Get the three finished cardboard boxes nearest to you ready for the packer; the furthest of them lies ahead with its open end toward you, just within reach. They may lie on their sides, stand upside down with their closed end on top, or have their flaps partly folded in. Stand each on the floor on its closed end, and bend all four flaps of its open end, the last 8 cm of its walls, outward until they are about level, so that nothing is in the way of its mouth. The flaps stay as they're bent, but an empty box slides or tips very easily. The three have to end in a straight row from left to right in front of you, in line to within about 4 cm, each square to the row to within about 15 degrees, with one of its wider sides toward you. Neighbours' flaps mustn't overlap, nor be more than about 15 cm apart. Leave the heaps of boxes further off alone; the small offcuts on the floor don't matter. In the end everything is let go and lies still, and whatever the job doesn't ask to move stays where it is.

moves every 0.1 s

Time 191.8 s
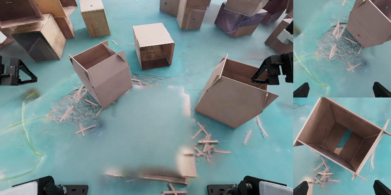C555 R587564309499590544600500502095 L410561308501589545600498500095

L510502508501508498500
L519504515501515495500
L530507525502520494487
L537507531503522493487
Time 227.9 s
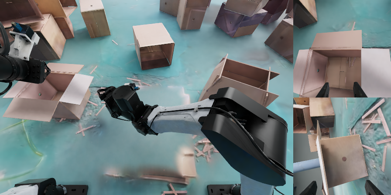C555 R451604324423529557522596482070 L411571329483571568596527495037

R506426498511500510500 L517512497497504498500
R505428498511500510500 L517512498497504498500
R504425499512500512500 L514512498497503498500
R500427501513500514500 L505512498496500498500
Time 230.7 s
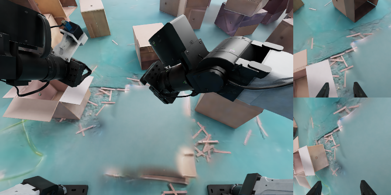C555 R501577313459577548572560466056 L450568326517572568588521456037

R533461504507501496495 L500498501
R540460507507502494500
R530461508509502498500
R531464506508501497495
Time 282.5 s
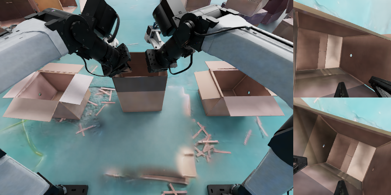C555 R502581338455582536585527544000 L484581338543583536585449514000

R532502505 L471499502503502499500
R538496500 L466490498504503499500
R542497498 L464484495505504498500
R536497497 L468487494504503499500
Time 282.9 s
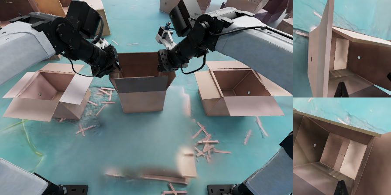C555 R512583340455582536586528543000 L474581339544582536584448514000

R539499497 L464494494503503500500
R539502495 L464500491502504500500
R533503494 L470502490501503500500
R533509495 L469509492502503500500
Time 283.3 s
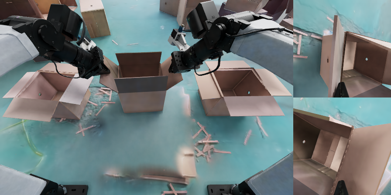C555 R522585341455582536586528543000 L463583339544582536584448515000

R531515495502498500500 L472514492503504500500
R526513495 L477512492503503500500
R523519496 L480519494503502501500
R520525497 L484524496504503501500
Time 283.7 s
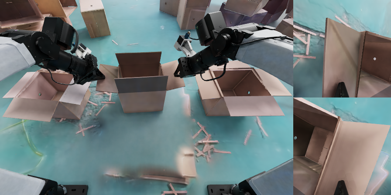C555 R528592341454581536585529544000 L456590338546582535584447514000

R517522496 L487519496504502501500
R503502499503499499500 L501504496503502501500
R488481503504499500500 L516486496504502501500
R480470507506499500500 L524479497504502501500
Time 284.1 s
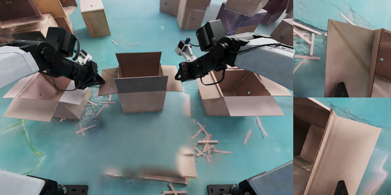C555 R528593341454580538585527546000 L457595337545582535584448513000

R472465509506499501500 L530474497504501500500
R472472507503500500500 L529473497503499500500
R475481505500501499500 L525479495
R475484505499501499500 L525482494
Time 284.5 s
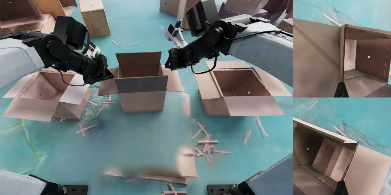C555 R517581345450575543582525551000 L467587337546580538584447509000

R474483506500501499500 L525484494
R475483507501502499500 L524487495498498501500
R471488507503501500500 L525489495497498501500
R469494508505501500500 L526490494497497501500
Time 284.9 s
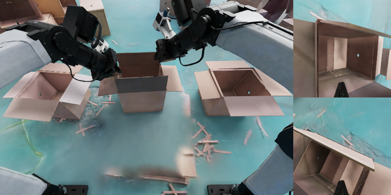C555 R506575348448572546581524553000 L477581337547580538584446508000

R470498510506501500500 L525490495498497501500
R475512512509500501500 L526494494498498502500
R482524513511500502500 L526497495498498502500
R488531512511500503500 L523500496498497502500
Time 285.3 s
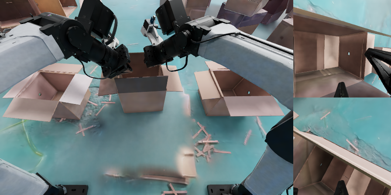C555 R497583349447571547580522556000 L488578336547580537584446508000

R494512523510501502500 L513502482498497502500
R495484538511501504500 L503501468498497502500
R496474550510501504500 L497501458499498501500
R500484552506500502500 L495494453
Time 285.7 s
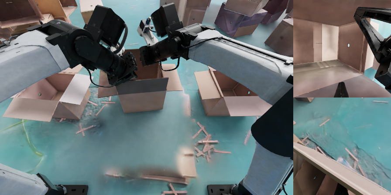C555 R492582358444565552578520559000 L491581327546582535585448510000

R508504548 L495499452
R512515546 L495505455
R512525538 L496515461
R509532533 L497521466
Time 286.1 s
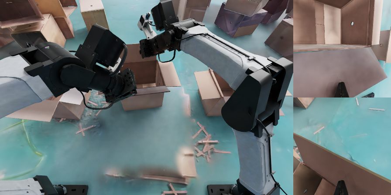C555 R492585372444563553579520558000 L491585313545582535585449510000

R510541524 L497527474
R509545519 L498530480
R510539513 L498520489
R514508503499501497500 L499484495502498499500
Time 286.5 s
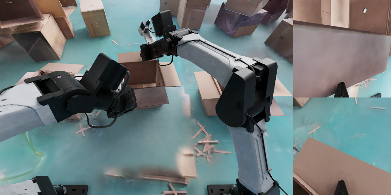C555 R492593376443563554578520559000 L490595307544583534586450511000

R518478494498501497500 L500449499503498498500
R518475494499502497500 L499449500503499498500
R516477496 L496469498
R513487496 L490499492498499504500
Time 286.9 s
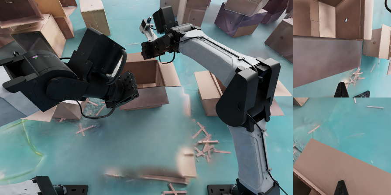C555 R493590375445564553579520558000 L493581309548579539583445509000

R512488497 L489507491497499505500
R511486498 L492504494499499503500
R510486499 L495501495
R507486500 L497499497
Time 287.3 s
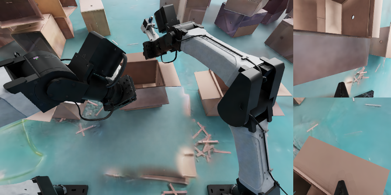C555 R496589375446565553580519557000 L491583307545582537585448512000

R503490500 L498497498
L499497500
R499504500
R498506500
